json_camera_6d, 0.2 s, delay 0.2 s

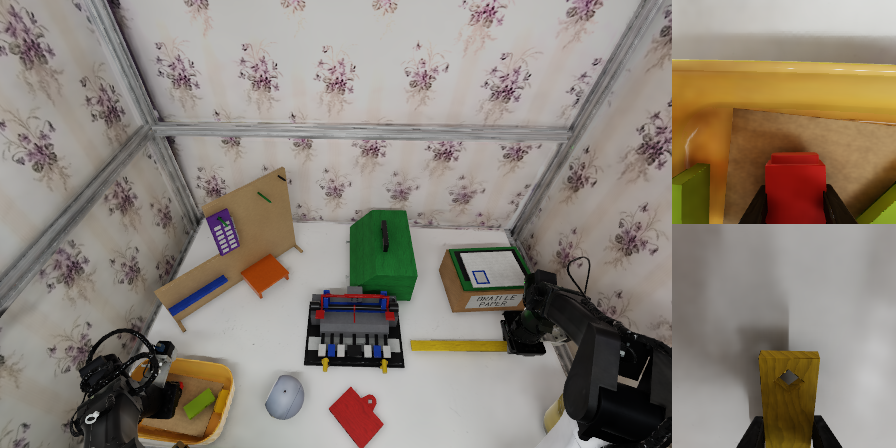R 447 311 830, 2 66 75, -2 75 -66, 25. L -386 397 755, 2 34 94, 100 4 -4, 31. Camera 851, -1 -70 -72
{"right": {"position": [0.447, 0.311, 0.830], "rotation": [0.999, 0.000, -0.032, -0.021, 0.755, -0.656], "gripper": 0.025}, "left": {"position": [-0.386, 0.397, 0.755], "rotation": [0.048, -0.940, 0.339, 0.999, 0.038, -0.036], "gripper": 0.031}}

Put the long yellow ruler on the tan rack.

{"right": {"position": [0.385, 0.265, 0.765], "rotation": [0.933, -0.296, 0.205, 0.349, 0.885, -0.310], "gripper": 0.000}, "left": {"position": [-0.384, 0.396, 0.755], "rotation": [0.048, -0.937, 0.346, 0.999, 0.038, -0.037], "gripper": 0.046}}
